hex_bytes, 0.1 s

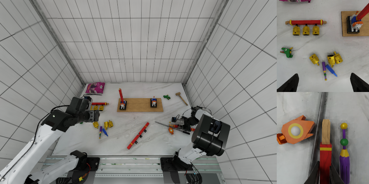R 318 780 285, -33 94 7, 21 0 98, 16. L -305 579 292, 0 85 53, 100 1 -1, 92. Camera 794, -1 77 64, 100 1 0

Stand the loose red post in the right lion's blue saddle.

82F7FE77C806803804F27800800800800800800000
